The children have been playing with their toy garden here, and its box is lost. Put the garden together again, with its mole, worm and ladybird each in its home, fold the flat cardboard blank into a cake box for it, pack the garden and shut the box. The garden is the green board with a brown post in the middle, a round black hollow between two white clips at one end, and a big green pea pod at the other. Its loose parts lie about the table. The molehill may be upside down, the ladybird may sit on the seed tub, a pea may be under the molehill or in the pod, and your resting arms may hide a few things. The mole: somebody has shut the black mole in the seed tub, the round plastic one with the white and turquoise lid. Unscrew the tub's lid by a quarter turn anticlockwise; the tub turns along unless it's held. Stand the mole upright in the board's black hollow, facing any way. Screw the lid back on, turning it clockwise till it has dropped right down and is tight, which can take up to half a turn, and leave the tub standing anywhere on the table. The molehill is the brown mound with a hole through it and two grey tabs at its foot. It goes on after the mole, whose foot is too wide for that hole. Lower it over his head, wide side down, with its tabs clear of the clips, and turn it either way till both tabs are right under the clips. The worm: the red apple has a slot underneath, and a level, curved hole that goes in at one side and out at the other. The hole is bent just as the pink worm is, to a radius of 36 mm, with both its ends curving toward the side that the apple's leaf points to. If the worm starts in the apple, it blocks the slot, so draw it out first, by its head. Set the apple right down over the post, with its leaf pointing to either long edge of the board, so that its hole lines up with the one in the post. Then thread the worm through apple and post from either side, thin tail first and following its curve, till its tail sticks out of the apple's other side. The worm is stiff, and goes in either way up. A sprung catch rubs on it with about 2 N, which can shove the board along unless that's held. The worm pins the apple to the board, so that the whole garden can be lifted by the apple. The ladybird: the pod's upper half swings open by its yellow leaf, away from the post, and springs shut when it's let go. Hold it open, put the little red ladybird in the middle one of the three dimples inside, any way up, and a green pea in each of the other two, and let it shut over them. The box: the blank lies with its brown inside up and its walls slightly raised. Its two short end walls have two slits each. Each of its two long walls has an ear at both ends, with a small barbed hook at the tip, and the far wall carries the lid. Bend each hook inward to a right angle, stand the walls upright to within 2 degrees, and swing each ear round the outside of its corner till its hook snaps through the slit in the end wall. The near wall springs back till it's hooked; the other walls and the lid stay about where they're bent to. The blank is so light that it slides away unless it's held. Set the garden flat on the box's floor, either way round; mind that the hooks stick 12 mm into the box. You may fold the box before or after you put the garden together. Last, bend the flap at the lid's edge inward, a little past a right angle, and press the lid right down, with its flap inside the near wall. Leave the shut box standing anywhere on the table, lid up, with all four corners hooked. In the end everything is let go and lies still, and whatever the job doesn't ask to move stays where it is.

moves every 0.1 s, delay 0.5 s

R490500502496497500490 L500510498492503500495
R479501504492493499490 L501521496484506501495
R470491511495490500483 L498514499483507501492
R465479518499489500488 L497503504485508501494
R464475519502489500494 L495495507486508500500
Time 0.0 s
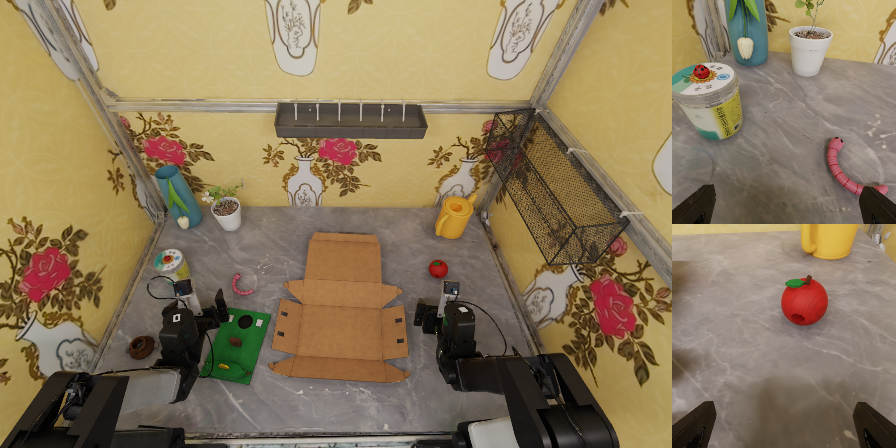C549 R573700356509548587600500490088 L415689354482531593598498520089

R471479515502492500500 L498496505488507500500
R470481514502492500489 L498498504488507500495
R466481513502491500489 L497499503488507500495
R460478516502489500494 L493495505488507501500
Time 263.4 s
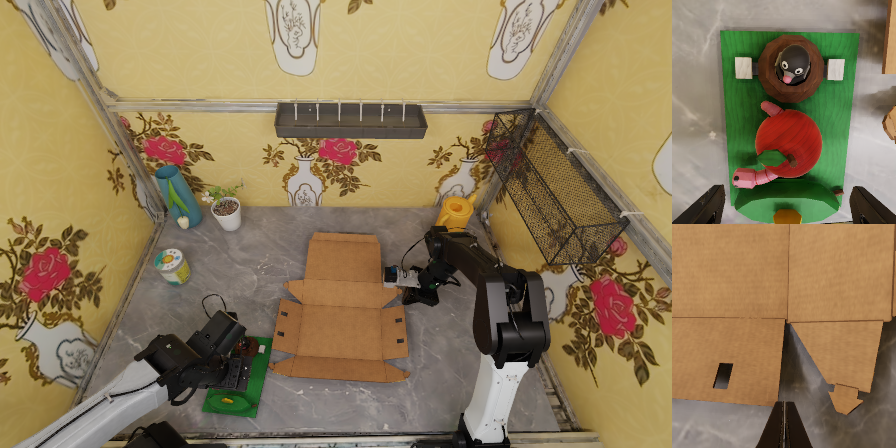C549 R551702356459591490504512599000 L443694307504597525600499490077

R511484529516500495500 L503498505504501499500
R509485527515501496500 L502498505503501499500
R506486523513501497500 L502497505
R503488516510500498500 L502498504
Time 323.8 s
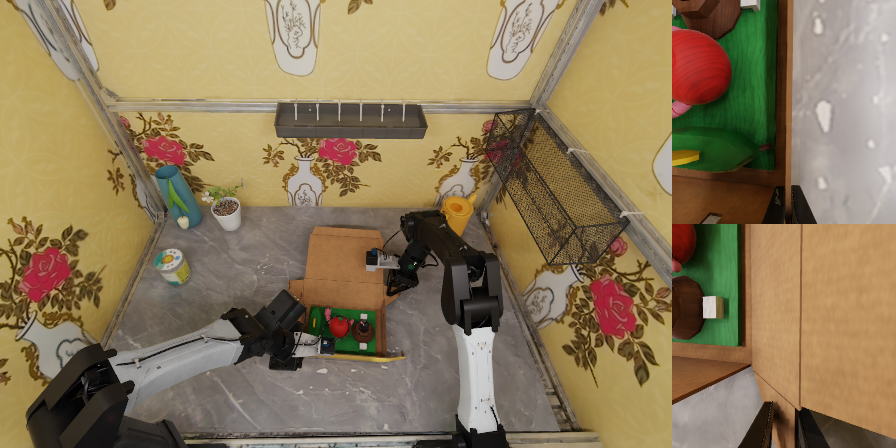C549 R541704364460587471507534594013 L485699320538591515493519402002

R497496519523499499500 L501500502
R497494515529499499500 L501500502
R497493513532499498500 L501500502
R497492510533499498498 L501500502
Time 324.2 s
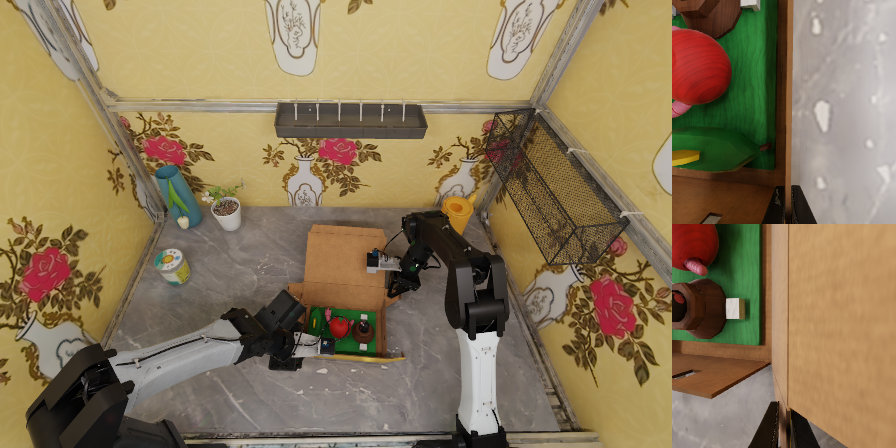C549 R541700359460586468507538592003 L485699319538591515493519402002

R497492510530499498498 L501500502
R497492511526499499498 L501500502
R498493510518499499498 L501500502
R498493509513499499498
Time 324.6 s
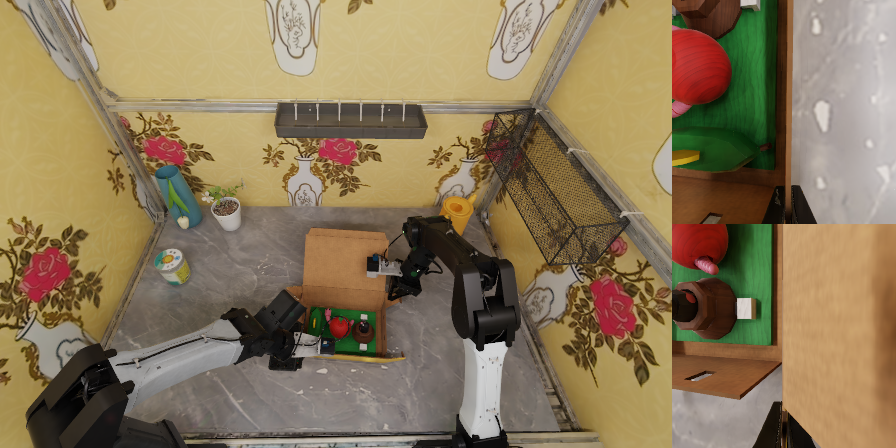C549 R541700357461590482507523597002 L485699319538591515493519402002

R498493506509498500498
R499493503508498500498
R499493501507498500498
R499493502506498500498 L501500502
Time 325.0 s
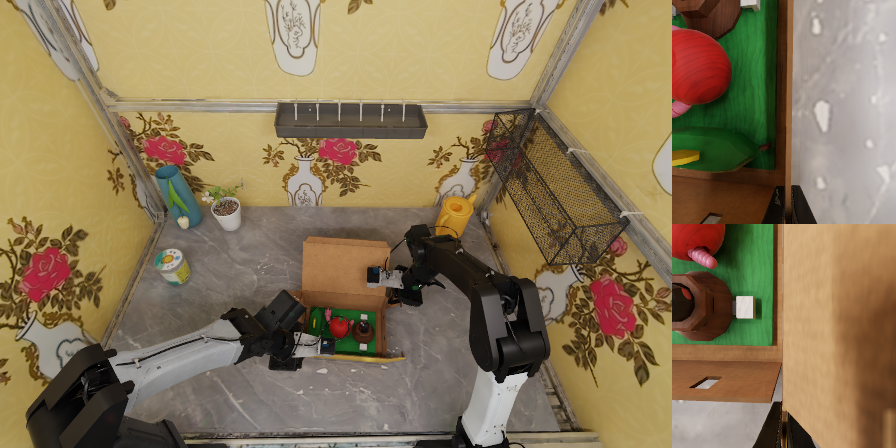C549 R541699355463593500508503600002 L485699319538591515493519402002

R499493502505498500498
R499493503505498500498
R499493502504498500498
R499493502504498500498
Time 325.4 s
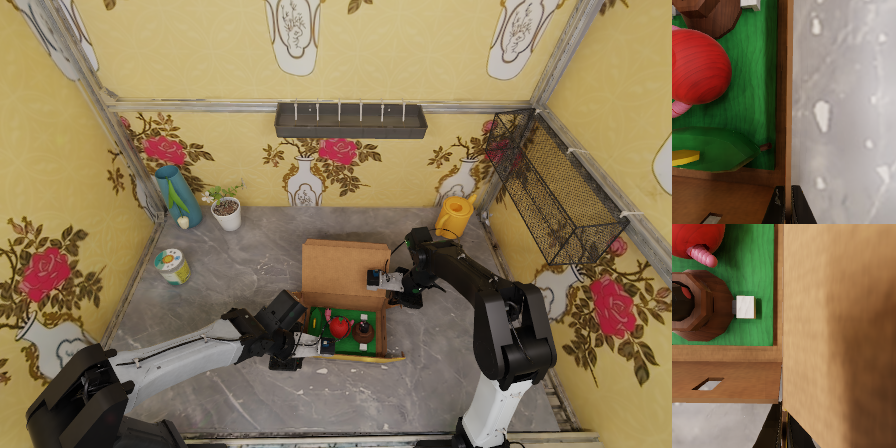C549 R541699355463593503507500600002 L485699319538591515493519402002

R499493502504499500498
R499494502504499500498
R499494502504499500498
R498494503503499500498
R498494502
R499495502
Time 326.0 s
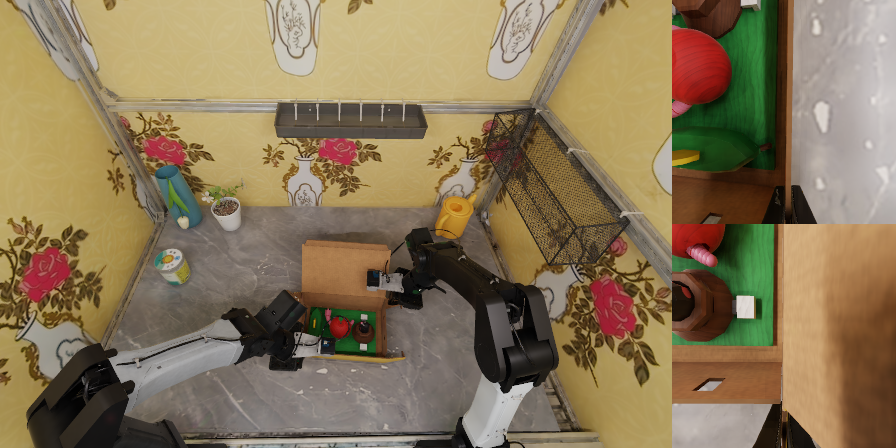C549 R541699355463593503507499600003 L485699319538591515493518402002

R499495502
R499496502
R499496502
R499497502
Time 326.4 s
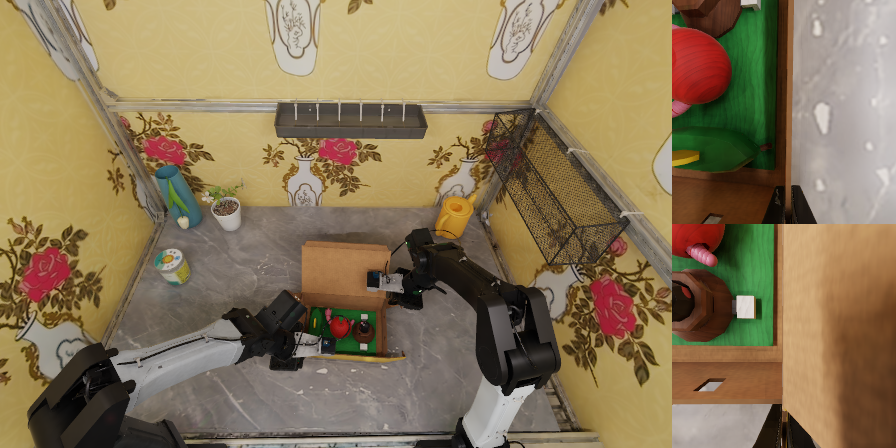C549 R541699355463593505507498600003 L485699319538591514494518402002

R499497502
R499497502
R499498502
R499498502
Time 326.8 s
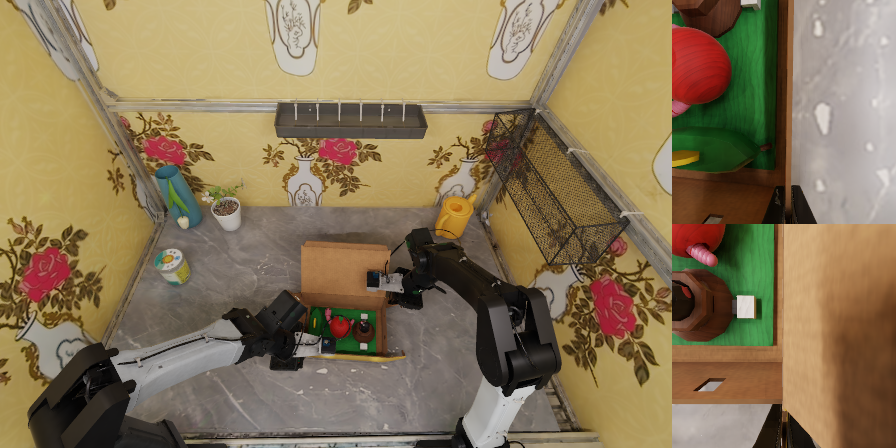C549 R540698355463593506506496600003 L485699320538591515494519402002

R499498501
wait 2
L499499498
L499499498500501500514
L499500498500501500508
L500499497499501499505
L502499495497501498500
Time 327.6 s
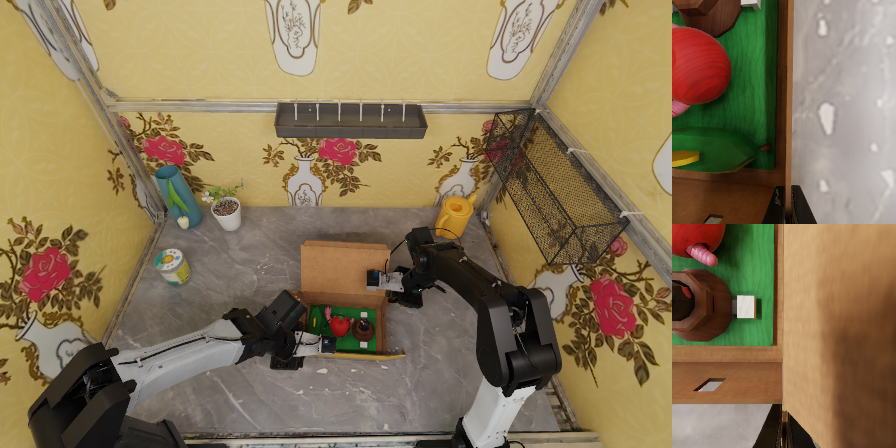C549 R540698356463593507506495600003 L485699320538591516495519402002

L502499495497501498500
L503499495497501498500
L503499495498501498500
L503499495
L502499497
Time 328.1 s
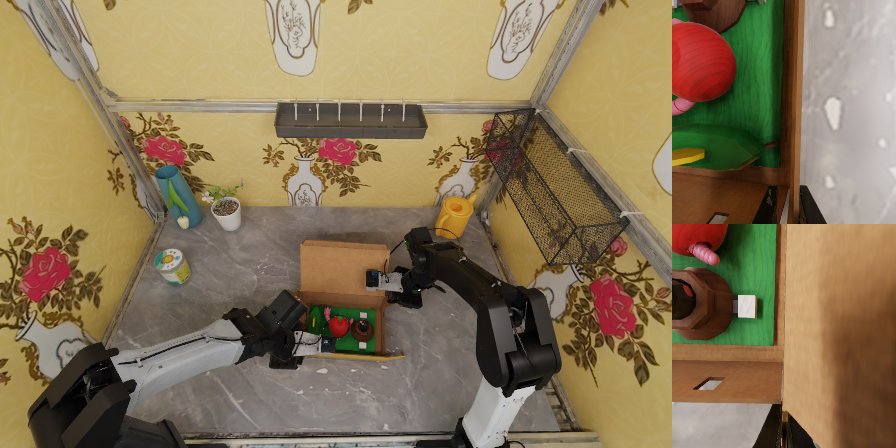C549 R540698355464593506505496600003 L484699321536592518494522403011

L503499498
L504499498
L505498498
L507498498
L507498499
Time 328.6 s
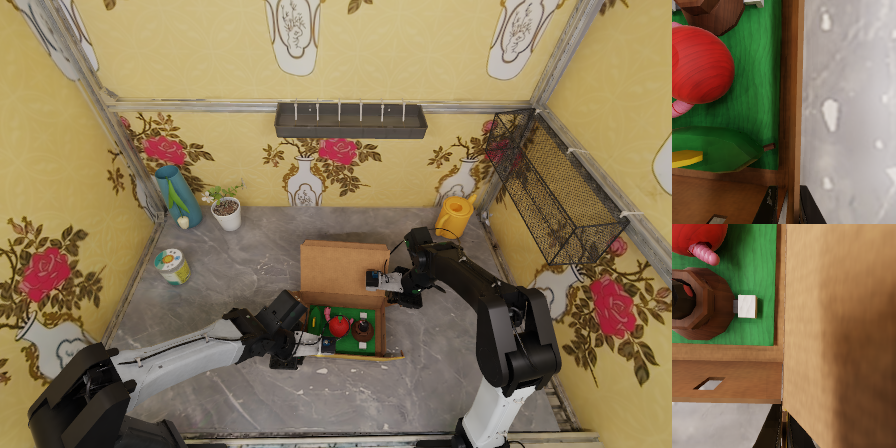C549 R540698355464593506505496600003 L485699321537591517494521402011

L507498501
L506498503
L505498503
L505498503
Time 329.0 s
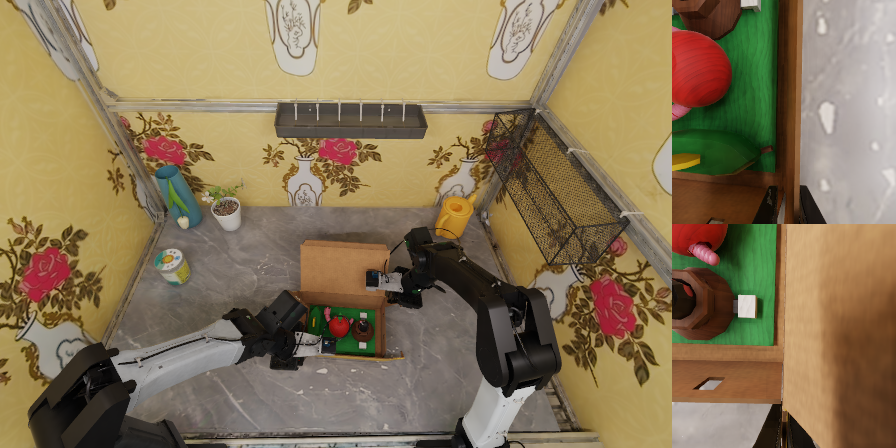C549 R540698355464593506505496600003 L485699320538591516493520402011

L505498504
L505498504500499500489
L503499503500499500489
L502500502
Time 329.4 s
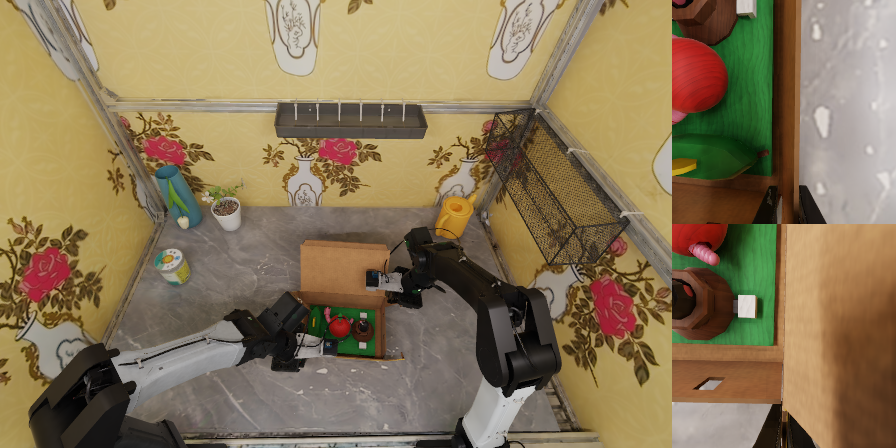C549 R540698355464593506505496600003 L486699319538591516493520402011

hold
hold
hold
hold
L499501498495501501498
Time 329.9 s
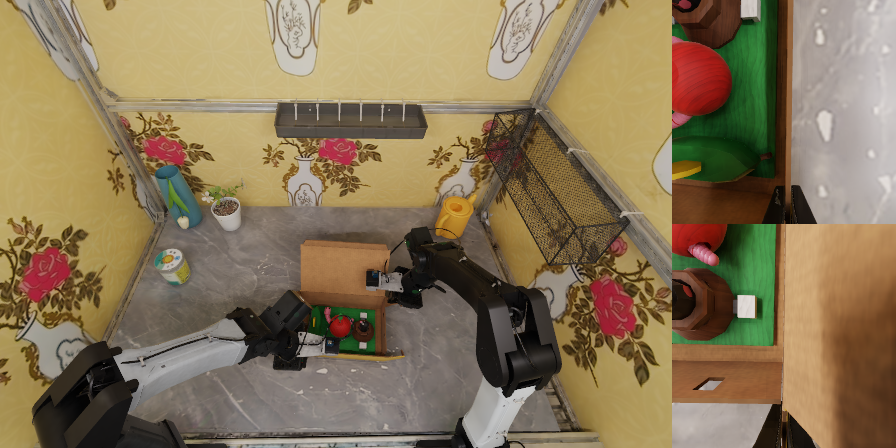C549 R540698355463593506506496600002 L487698320538591516494519402002

L498502494490502501498
L497501496485502502498
L496501496483503502498
L496501498484503501498
L496501499487503501498
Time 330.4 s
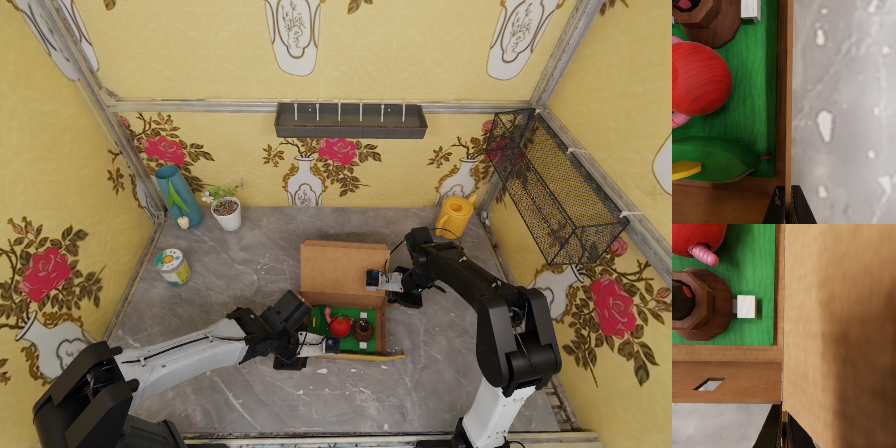C549 R540698355463593506506496600002 L487698320538591515494519402002

L496501499490503501498
L497500500493503500498
R498500499 L497501500495502500498
R497500499 L498502499496500500498
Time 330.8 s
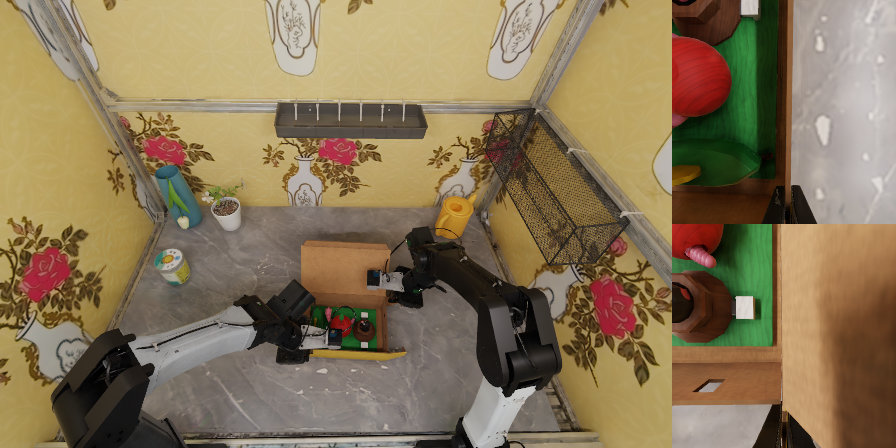C549 R541698356463593506507496600002 L488698321537593503495505400002

R497500499 L498502498496500500498
R497500499 L498502498496499500498
R497500499 L499502498496499500498
R497500499 L499502497496499500498
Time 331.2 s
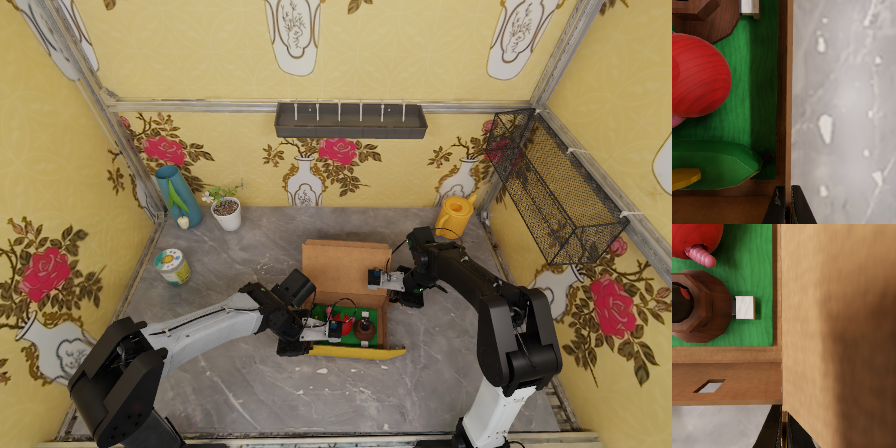C549 R541698356464593507509496600002 L488698323537593498493501400002

R497500499 L499502497496499500498
R497500499 L499502497496499500498
R497500499 L498502498496499500498
R497500499 L499502497496499500498
R497500499 L499502497497499500498
R497500499 L499502497497499500498
R497500499 L499502497497499500498
R497500499 L499502497497499500498
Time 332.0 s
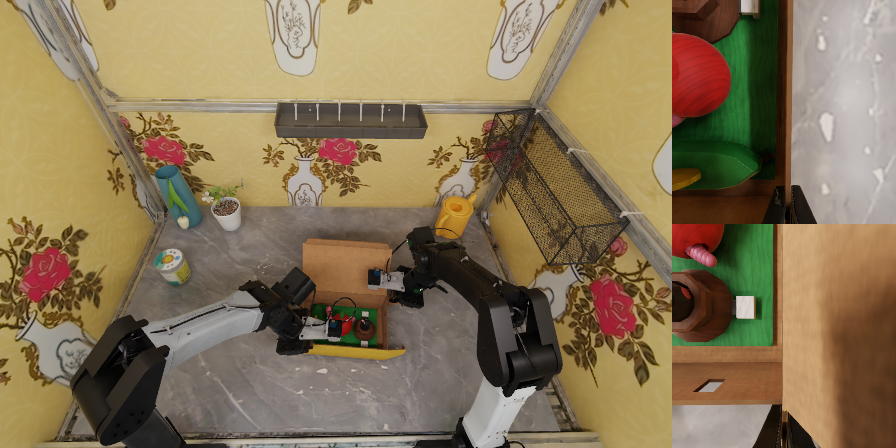C549 R541698356464593507508496600002 L488698323536593497492500400003

R497500500 L499501498497499500498
R498500500
R498499500
hold
hold
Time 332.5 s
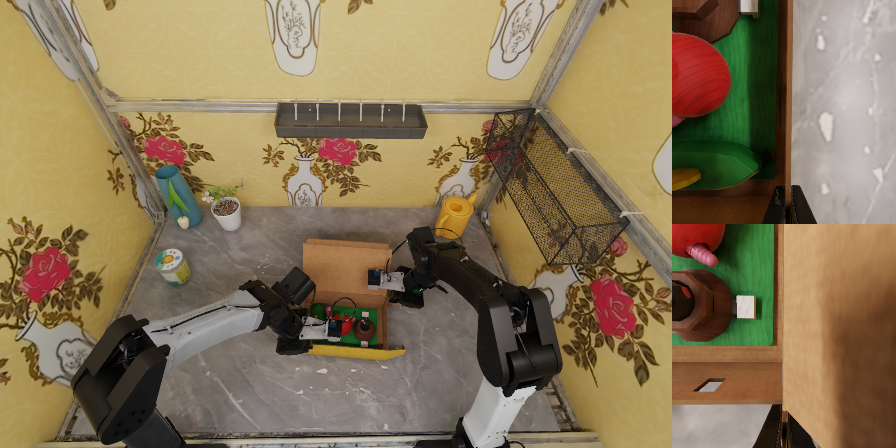C549 R541698356464593506508496600002 L488698323536593496492499400003

hold
hold
R501499499503491501540
R504499497506483501540
